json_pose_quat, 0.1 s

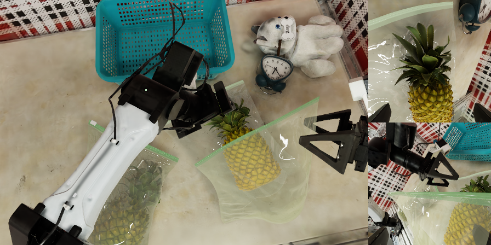R 271 -250 253, 49 82 -28, 48 -53 -70, 95. L 376 -107 137, 2 -59 -80, 11 -80 59, 95. Camera 156 -4 754, 33 -5 -94, -19 -98 -1
{"right": {"position": [0.271, -0.250, 0.253], "rotation": [0.478, -0.797, -0.088, -0.360], "gripper": 0.095}, "left": {"position": [0.376, -0.107, 0.137], "rotation": [0.313, 0.948, 0.053, -0.009], "gripper": 0.095}}

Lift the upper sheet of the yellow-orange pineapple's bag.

{"left": {"position": [0.372, -0.118, 0.126], "rotation": [0.305, 0.950, 0.059, -0.028]}}
